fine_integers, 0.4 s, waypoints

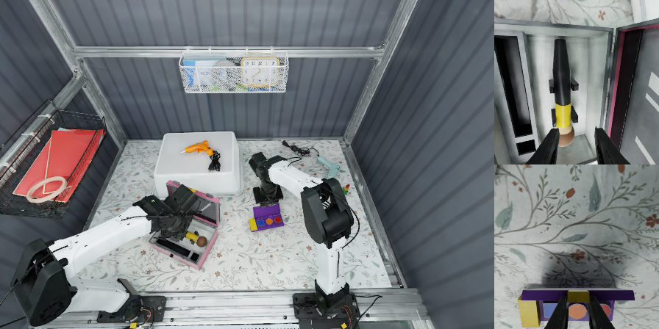R 338 -138 57, 4 0 -100, 18 -98 0, 18. L 231 161 100, 31 0 -95, 87 -40 29, 34. Camera -133 -60 867, 64 0 -77, -2 -100 -1
33782,-13783,5736,-31266,-2878,-661,1762,23071,16116,10026,24621,16131,4019,3386

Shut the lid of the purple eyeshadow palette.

33060,-14044,6307,-30903,-2753,-3216,1578,23059,16126,10020,24622,16132,4018,3273
